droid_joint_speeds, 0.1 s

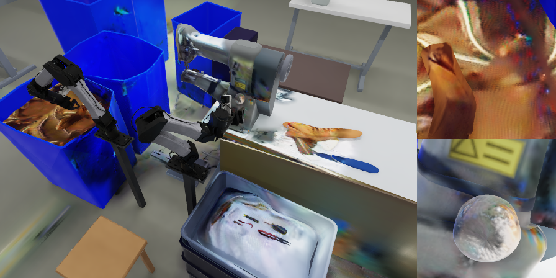R joints -45 50 14 33 -44 -19, 283 -342 205, 100 -2 -4, -1 -96 26, 84. L joints 96 110 73 -52 37 96, 62 580 49, 59 6 -80, 1 -100 -7, 92. Camera -596 -645 1021, 59 30 -75, 45 -89 0

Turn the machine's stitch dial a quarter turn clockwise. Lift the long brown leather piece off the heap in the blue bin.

[0.17, 0.27, 0.13, 0.16, 0.19, -0.01, 0.08, 0.09, 0.39, 0.25, -0.02, -0.03, 0.22, 0.00]
